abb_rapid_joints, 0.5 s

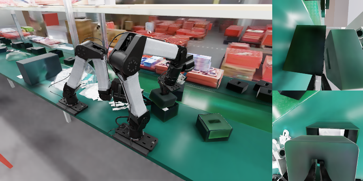R joints -20 77 59 -69 -18 4, 231 -258 130, 17 27 -95, -37 -87 -32, 9. L joints -66 120 32 78 -2 -91, 193 -189 70, 43 -89 -17, 7 -15 99, 12. Camera -393 -500 545, 71 48 -52, 55 -83 -1
T_ROB_R: MoveAbsJ [-19.8,76.5,59.2,-68.7,-18.3,3.9], vmax, fine, tool0;
T_ROB_R: g_MoveTo 9.2;
T_ROB_L: MoveAbsJ [-66.0,119.9,32.3,77.8,-1.6,-90.8], vmax, fine, tool0;
T_ROB_L: g_MoveTo 12.2;

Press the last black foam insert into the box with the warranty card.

T_ROB_R: MoveAbsJ [-23.4,78.6,60.5,-68.5,-16.1,1.0], vmax, fine, tool0;
T_ROB_R: g_MoveTo 16.7;
T_ROB_L: MoveAbsJ [-66.0,120.0,32.1,76.6,-1.6,-90.6], vmax, fine, tool0;
T_ROB_L: g_MoveTo 11.9;
